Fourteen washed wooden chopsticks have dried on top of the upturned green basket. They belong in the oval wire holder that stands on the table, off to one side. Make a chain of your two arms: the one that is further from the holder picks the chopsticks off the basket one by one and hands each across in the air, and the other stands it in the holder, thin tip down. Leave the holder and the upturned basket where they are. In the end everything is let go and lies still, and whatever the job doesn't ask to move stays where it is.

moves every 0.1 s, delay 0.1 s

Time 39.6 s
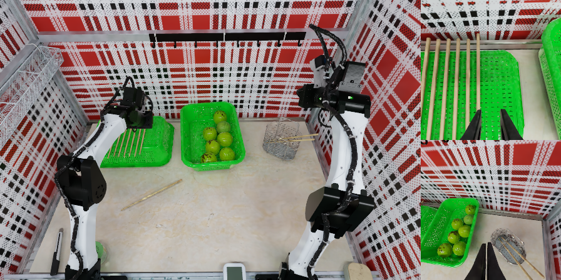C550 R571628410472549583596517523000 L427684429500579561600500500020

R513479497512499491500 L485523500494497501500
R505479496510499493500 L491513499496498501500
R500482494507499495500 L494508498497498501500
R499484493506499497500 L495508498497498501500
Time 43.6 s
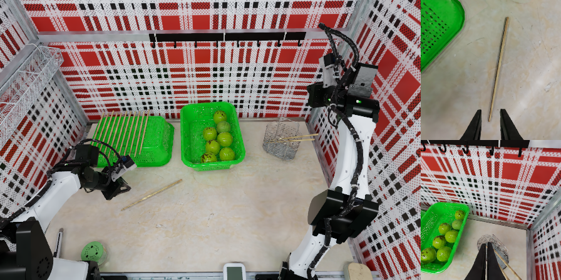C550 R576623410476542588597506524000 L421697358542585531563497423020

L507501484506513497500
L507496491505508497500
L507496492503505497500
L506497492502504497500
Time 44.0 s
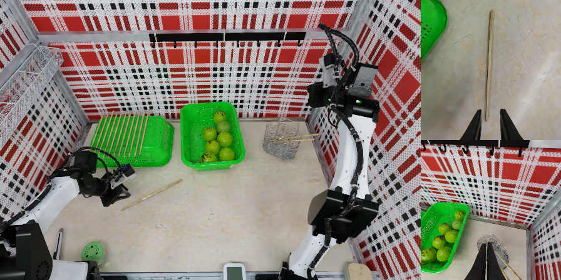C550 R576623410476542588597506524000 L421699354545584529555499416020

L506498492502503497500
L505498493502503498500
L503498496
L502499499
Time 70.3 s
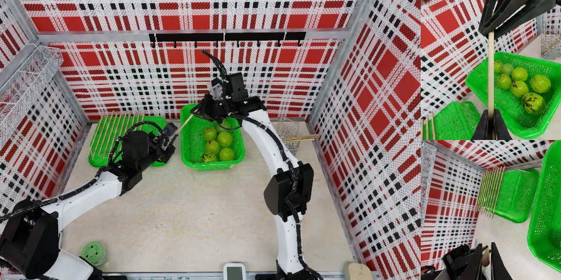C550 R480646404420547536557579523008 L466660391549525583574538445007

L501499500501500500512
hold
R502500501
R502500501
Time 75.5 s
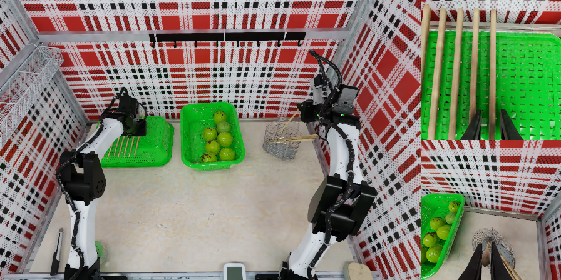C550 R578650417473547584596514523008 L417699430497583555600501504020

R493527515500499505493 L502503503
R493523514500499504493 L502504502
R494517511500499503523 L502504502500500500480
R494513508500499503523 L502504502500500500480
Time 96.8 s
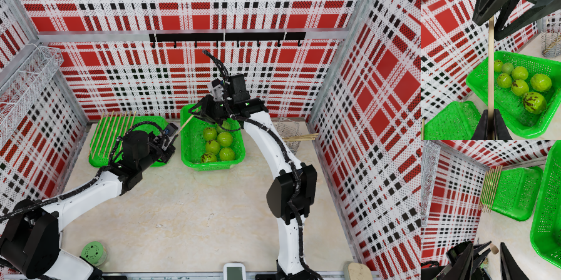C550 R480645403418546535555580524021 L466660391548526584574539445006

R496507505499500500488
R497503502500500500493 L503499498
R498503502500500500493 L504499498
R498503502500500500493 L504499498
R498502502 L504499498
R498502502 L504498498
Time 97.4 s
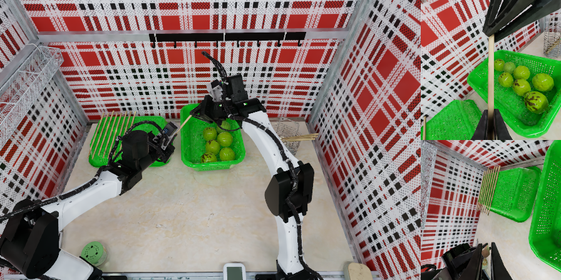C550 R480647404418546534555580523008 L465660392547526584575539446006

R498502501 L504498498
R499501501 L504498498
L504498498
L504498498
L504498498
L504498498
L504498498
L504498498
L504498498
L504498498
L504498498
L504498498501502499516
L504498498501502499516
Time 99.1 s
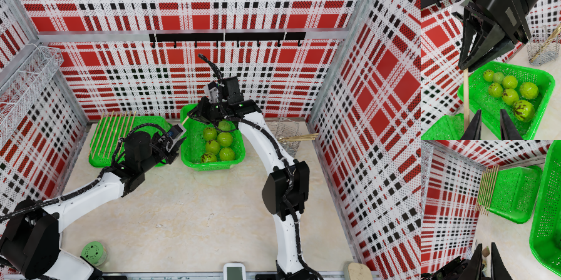C550 R477650405418547534555580522008 L473657388558521579569539439020

R513489496502501499493 L474502502495488503500
R519487495503502497493 L474492490493489502500
R534481495506503494493 L464497498488485500500
R546475494509504491493 L455506512484481498500
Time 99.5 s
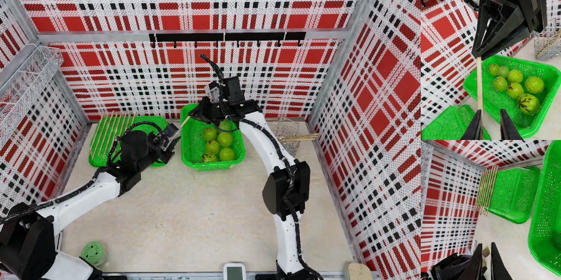C550 R479650406419547535556580522008 L467656388552525582572538442020

R562469493512506488493 L448523529478477498500
R571466492515507485493 L446534534475475498500
R576465491516507483493 L448540534473475497500
R578466490516507481493 L448543532472476497500
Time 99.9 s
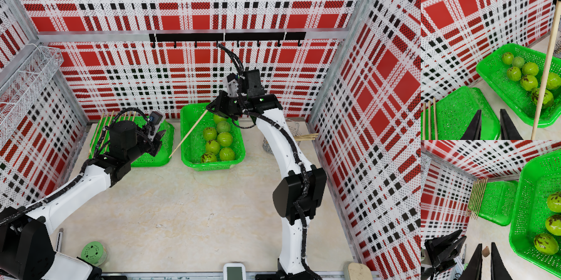C550 R497642407427550547566571526008 L452657395537536586584526452020

R577470491516507480493 L448541531472476497500
R577474491515507480493 L448538530473476497500
R577479491514506479493 L449539527473476497500
R577480492515506479493 L448540525472476497500
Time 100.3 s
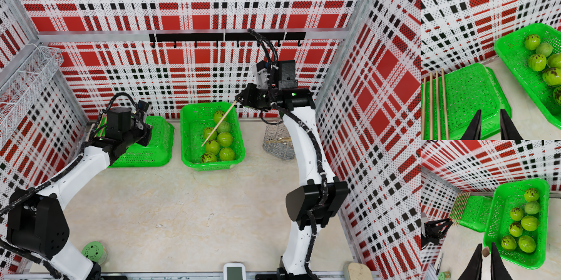C550 R522632407441552562579554530008 L437665407521554581594513467020

R578482493515506479493 L448542524472476498500
R577483493516506479493 L448542522472476498500
R575486495516506479493 L453544517474479499500
R573489498516506479493 L457546513476481499500
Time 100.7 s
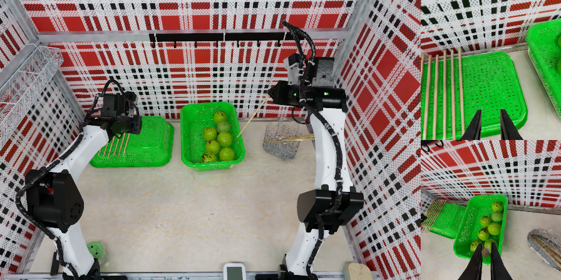C550 R549626408458550576590533528008 L422672419508570571599502486020

R564493501515505481493 L463549509480486500500
R557495504514504483493 L467550509484489501500
R541495503511502486493 L474545506488493502500
R529492501510501489493 L479539506492495502500
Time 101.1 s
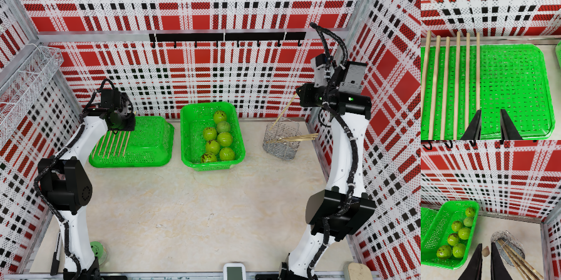C550 R570626409473546584596515523008 L411684425502580561600499499020

R514491499507499492493 L487525503495497502500
R505495498504499495493 L492515502497498502500
R501496497503499497493 L495511502497498502500
R500497496 L496511502497498502500
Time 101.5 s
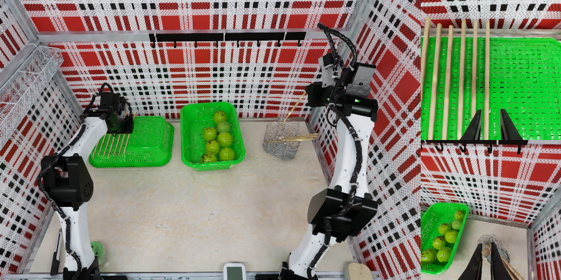C550 R576624411477543587597507523008 L407689426500582558600499501020

R500498496 L496511502497498502500
R499497495 L496512501497498502500
R499495495 L496512499497499502500
R500496496 L497508498497499501500
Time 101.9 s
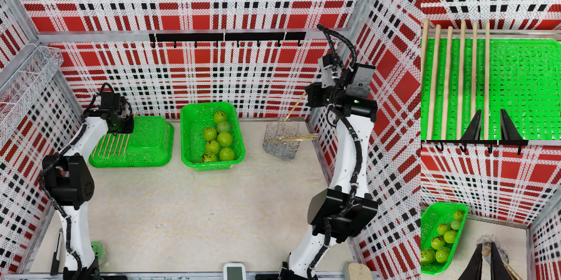C550 R576624410477542588597505523008 L407690427500582557600499501020

R500498498 L497504498
R501502500 L497501499
R501504501 L498500499
R500504501
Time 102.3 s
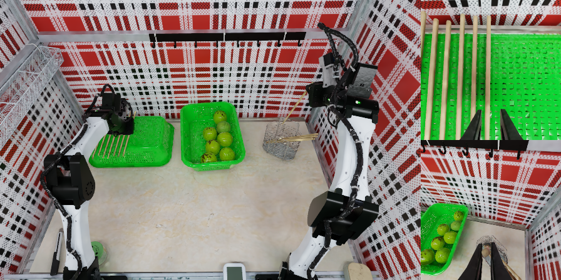C550 R576623409477541588597504523008 L407692426499583556600500502020

R500503501
hold
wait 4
R500511504499500501493 L499505503
R500521508498500502493 L498510506
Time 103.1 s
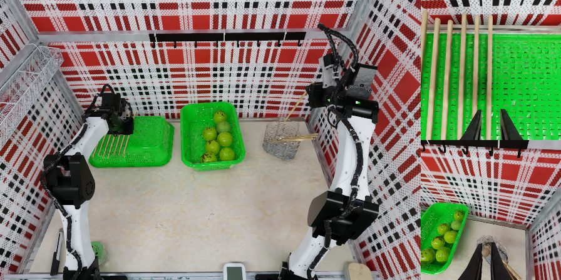C550 R576623409477541588597505524008 L407692426499583555600500502020

R500536513497500503493 L498515510
R499542517497499504493 L499517513
R497544520498499505493 L501513514
R497544522498499506493 L501508514504501500500
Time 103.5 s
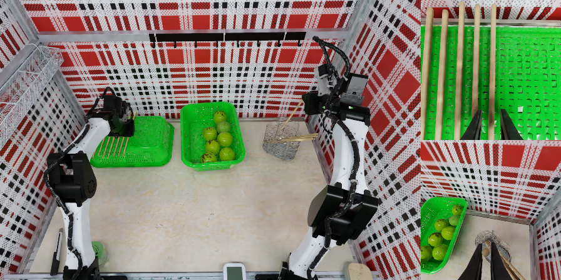C550 R576636412475545586597508524008 L406698427498585553600500503020

R498543523498499506493 L502503514504502500500
R498544523497499506493 L502505512503502500500
R497540521497499506493 L502504510
R496535518498499505493 L501504506
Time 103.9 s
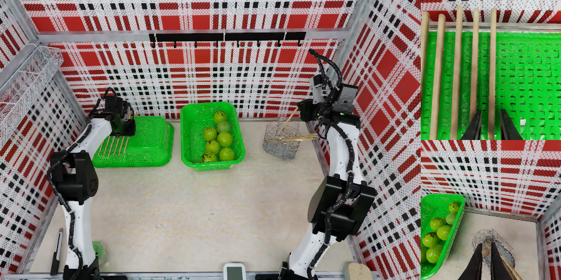C550 R577649417473547584596513524008 L406699430498584555600500503020

R495529515498499505493 L502504504
R494527514498499504493 L502504504
R494521510498500504523 L502504503501501500480
R494517507498500503523 L502504504501501500480
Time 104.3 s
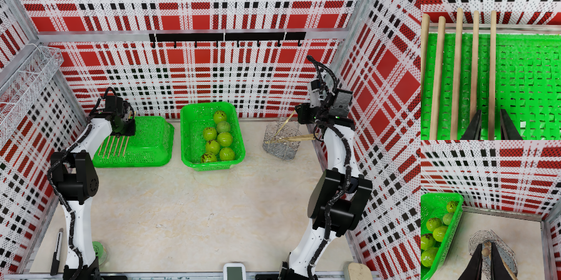C550 R578656421472546584596516524010 L406699431498583555600500503013

R494512505498499503518 L502504502500501500494
R494509505498499502500 L501504502
R494510505497499502500 L501504501
R494510504497499502500 L501503501
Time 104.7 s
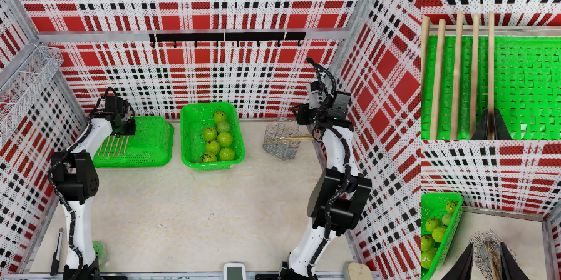C550 R577657421471546584596517524030 L406699431498583556600501502006

R495494502497499502500 L501493499502501500496
R497474498 L501482499503500500496
R477464491495497506500 L510466491509504501496
R456465483491495510500 L519450484514507501496
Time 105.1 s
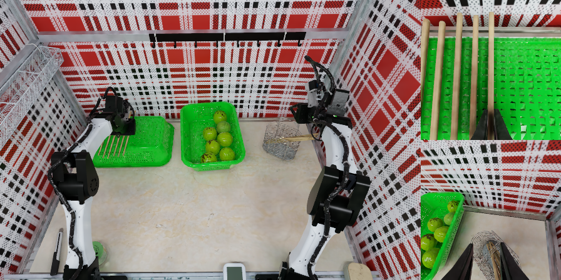C550 R576655423470547583595519524030 L406699432498582557600501502006

R434481477485492514500 L535442473519513502496
R424489472482491516500 L550435469524518503496
R424487469482492517500 L562431470529522503496
R428482468483493517500 L564430472532523502496
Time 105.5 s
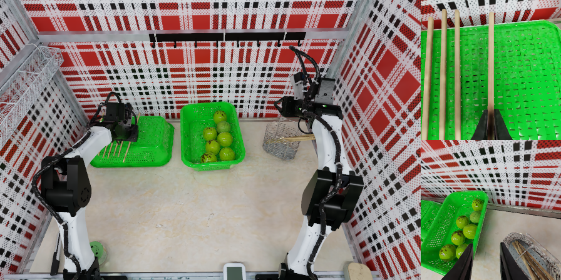C550 R556651420456552574590533530030 L415694421503578563599504490006

R430477468485493517500 L561432474532523502496
R430473468486493516500 L558435472532522502496
R430473468485493516500 L558436471532522502496
R430473469485493517500 L558437468531522501496
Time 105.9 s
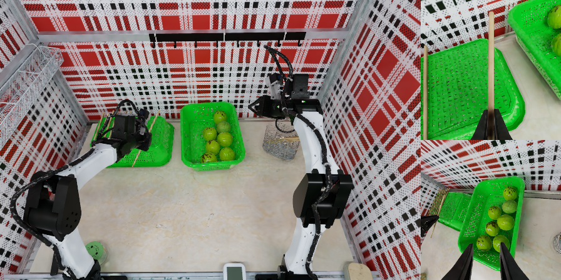C550 R531648413441554560580552531030 L434684410517562576594513468006

R431478471484494517500 L558435467531522501496
R432485473482494517500 L557436465531522501496
R438489477482494515500 L553439466529521501496
R443492481483495514500 L548443467527519500496
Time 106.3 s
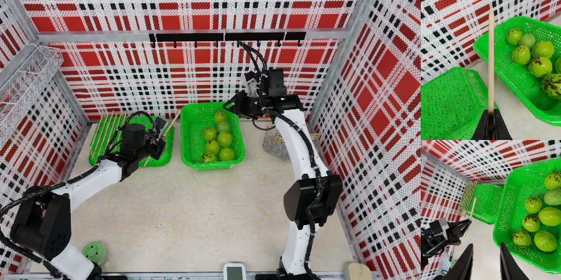C550 R507641405427550547567568531030 L453674400534546582584525451006

R458495486486496511500 L536449473523515499496
R470497489489498508500 L526456477519512498496
R485495495494500505500 L514462485514507497496
R495494498497501503500 L506467489511504497496
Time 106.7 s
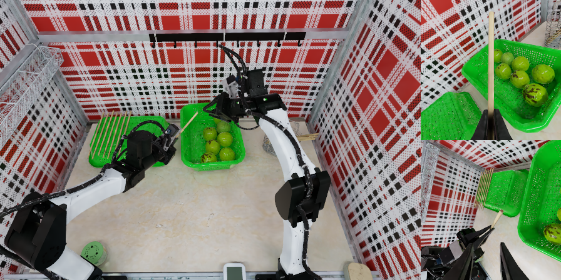C550 R493641400420548536558578524030 L465667393546533582574536444006

R499493501 L502471491508502497496
R500493501 L501473491507502496496
R500494501 L500474491506502496496
R501495501 L500474491506502496496
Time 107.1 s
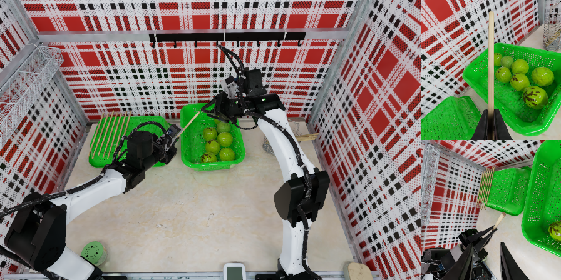C550 R492640399419548535557580522030 L466666393547531583573538444006

R500496501 L501476492506502496496
R500497500 L501484494504501497496
L501495497
L500503499
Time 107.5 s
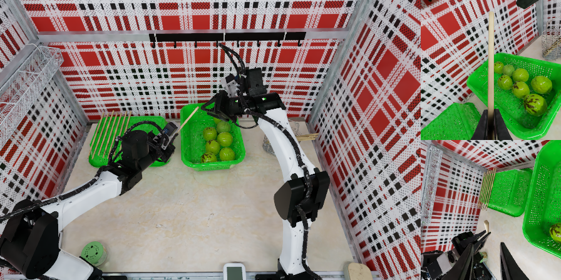C550 R492639400419547536556580523030 L466659391549524584574539445006

L500505500
L500504500
L500504501
L500503501
L500503501
L500503501
L500503500
L500503500
L500503501
R493504503 L500503500
R486508505 L500503500
R478512508 L500503501
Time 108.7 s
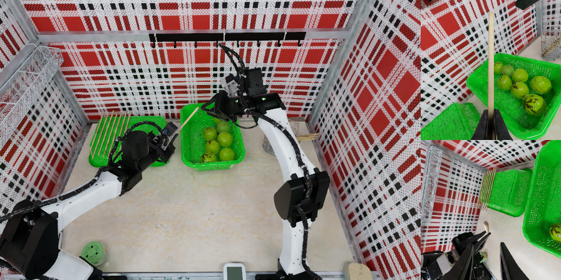C550 R491639400419547535556580523030 L466659391549524584574539445006

R474513512 L500502501
R476511514
R480508515503503500500
R486502514504503500500
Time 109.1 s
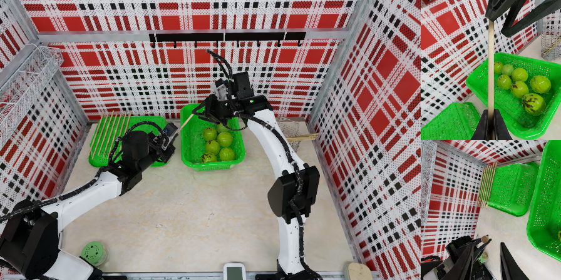C550 R483645401418548532556580522030 L466659391549525583574539445006

R490498512504503500500
R494497510503503500500
R497497508503503500500
R499496506502503500500
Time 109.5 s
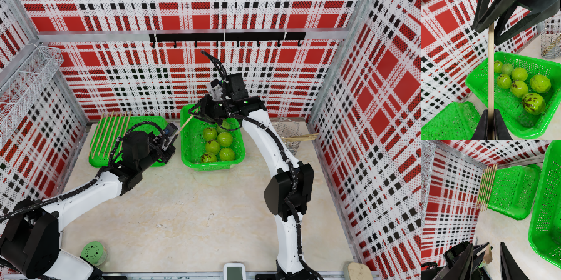C550 R480646403419548533556580523030 L466660391549525583574538445006

R499496505502502500500
R499496504
R499496504502502500471
R499497503502502500470
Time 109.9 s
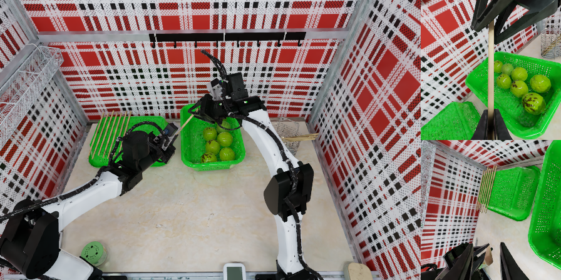C550 R480646404419548534557579523021 L466660391549525583574538445006

R499499503501501500488
R498498502501500501493
R498498501501500501493
R498498501501500501493
R499498501
R499498501
R499498501
hold
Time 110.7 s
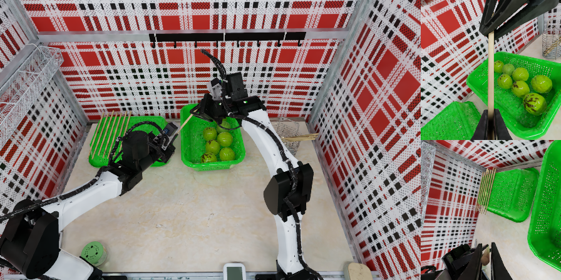C550 R480646404420548535557579523008 L466659391548525584574539446006

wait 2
L501501499
L501501498
L502501498
L501501498
L501501498
L501501498
L501501499
L501501499500501500516
L501501498500501500516
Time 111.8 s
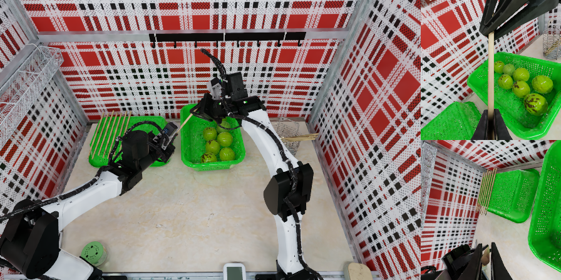C550 R480645404419547536557579523008 L466659391548525584574539446007

L501501499500501500512
R501503498
R501503498
R501503498
R508501498500500497493 L493492492498498500500
R515498498502501496493 L487483484497497500500
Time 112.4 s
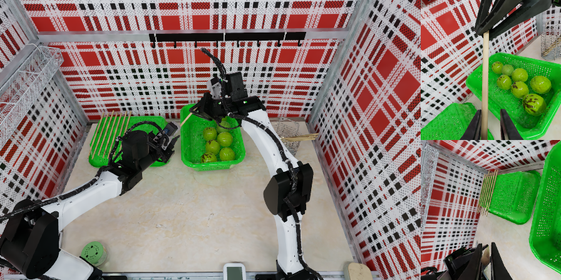C550 R479645405419546537556579524008 L466659391549525583574539445020

R530493498505503493493 L470491494490490499500
R543487497507504490493 L456499509486484497500
R564479496511507486493 L444511526482479496500
R577469493514509483493 L437519535479475496500
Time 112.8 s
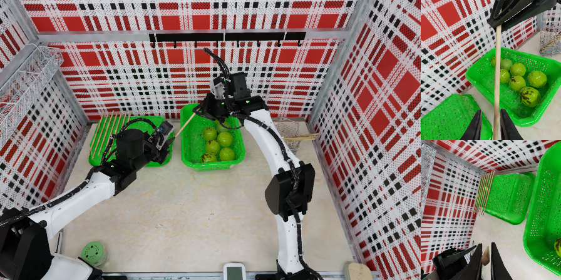C550 R484645406421548539559576525008 L460658389545532583577533445020

R583463489516509481493 L438524536478475496500
R584464487516509480493 L441528534477475496500
R584470488516508479493 L440528532477475497500
R583473489515508478493 L439526532477475497500
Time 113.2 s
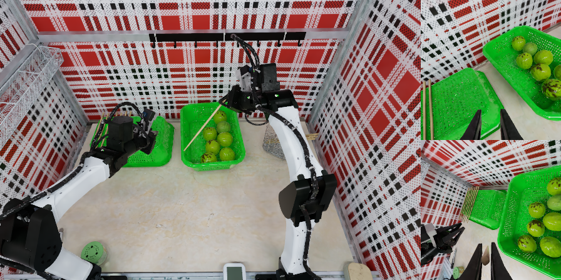C550 R508636407433550554572563530008 L443665401529549582589518458020

R583476489515508478493 L438525531477475497500
R582475489516508478493 L437526530477475497500
R582477488516508478493 L438528527476475497500
R581479489516508477493 L439530524476475498500
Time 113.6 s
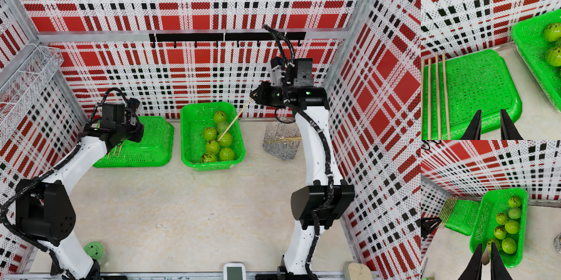C550 R534629409448551569584545531008 L426672413514565574597506476020

R580485491515508478493 L445531520478478499500
R578489495515508478493 L449533516481481500500
R569491497514507480493 L455536513485485501500
R560490498514506481493 L459536512489489502500
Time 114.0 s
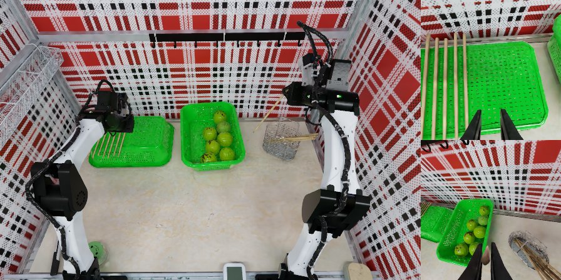C550 R560626410464548580593525527008 L411681422505578562600499494020

R543487496512504484493 L466532511493492502500
R531485494510502487493 L472526511496494503500
R517484492507501490493 L479513509499495503500
R509486491505500493493 L485503507501497503500
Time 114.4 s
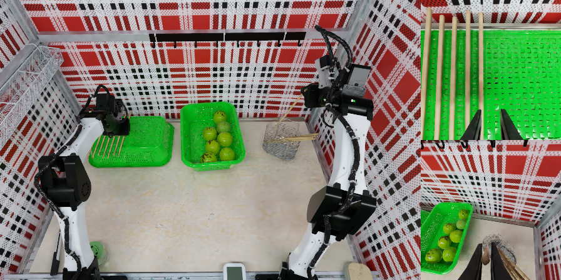C550 R574627412474543586597511524008 L404692424502584555600498500020

R504489490503500495493 L488496506502497503500
R503490489502501497493 L488495506502497503500
R502491488 L488495506502497503500
R502491488 L488496506502497503500
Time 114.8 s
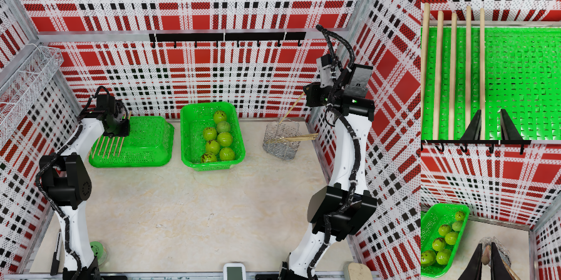C550 R575626412475542587597507524008 L403693425501584555600498500020

R502491489 L488498504501497503500
R503495492 L491502503500498503500
R502502496 L494503502
R501508500497500500493 L498502501
